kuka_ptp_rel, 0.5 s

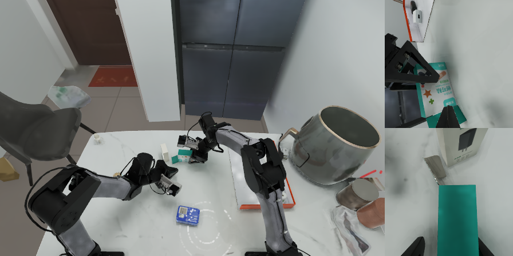R joints 26 130 99 -42 -30 -55, 409 -20 48, 1 57 -82, 99 -9 -5, 52. L joints -30 101 36 34 23 93, 332 46 62, 47 -72 -50, -42 32 -85, 0. Camera -85 -34 846, 64 1 -77, 0 -100 -1

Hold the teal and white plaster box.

R: PTP_REL {A1 0.78, A2 1.62, A3 1.19, A4 0.14, A5 0.09, A6 -0.06}
R: GRIP(42.2)
